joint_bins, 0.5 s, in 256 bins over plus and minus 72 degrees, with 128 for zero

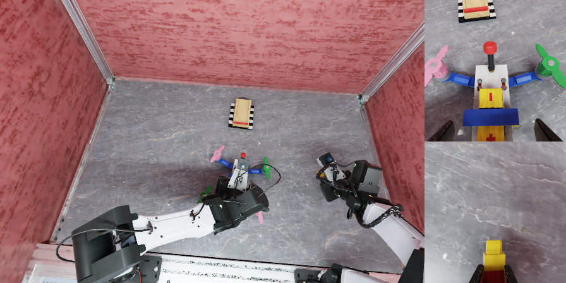R joints -10 81 33 -7 -12 -38, 326 -327 44, 59 10 -80, 46 -86 23, 19. L joints -63 98 58 -12 -37 -39, 273 -17 103, 76 -16 -63, -21 -98 0, 74. Camera 25 54 827, 47 3 -88, 8 -100 1

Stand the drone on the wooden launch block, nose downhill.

128 128 128 128 128 128 46 129 132 126 133 128 128 197
